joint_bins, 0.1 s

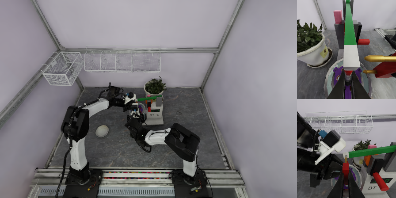R joints 59 106 54 49 56 4, 358 13 215, 100 4 0, 4 -100 -2, 11. L joints -18 117 84 -15 59 45, 414 17 158, 5 -92 -39, -100 -5 -1, 11. Camera -132 -64 886, 64 0 -77, 0 -100 0

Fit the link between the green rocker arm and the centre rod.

127 128 128 129 126 127 0 128 128 128 128 128 128 0
